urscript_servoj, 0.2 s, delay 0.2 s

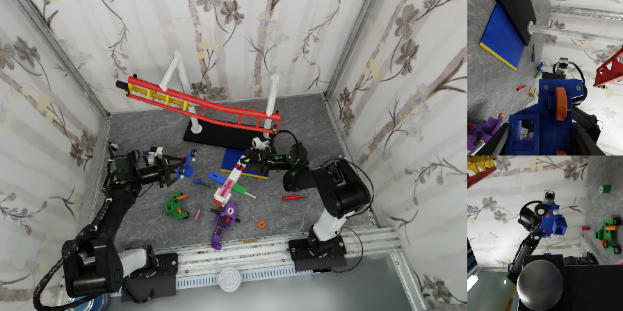R joints 15 97 31 80 -71 107, 278 -65 207, 7 100 6, -7 7 -100, 19. L joints 0 72 40 -6 67 -62, 285 151 205, 30 -92 -26, 19 -21 96, 60. Camera -129 -4 961, 50 -3 -86, -10 -99 -2
servoj([0.2587, 1.6943, 0.5343, 1.3969, -1.2365, 1.8598]) # right
rq_move(204) # right
servoj([-0.0006, 1.2573, 0.6970, -0.0995, 1.1757, -1.0828]) # left
rq_move(97) # left

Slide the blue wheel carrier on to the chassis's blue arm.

servoj([0.2613, 1.7041, 0.5322, 1.3803, -1.2428, 1.8588]) # right
rq_move(245) # right
servoj([-0.0816, 1.3558, 0.5618, 0.6627, 1.3023, -1.5463]) # left
rq_move(132) # left
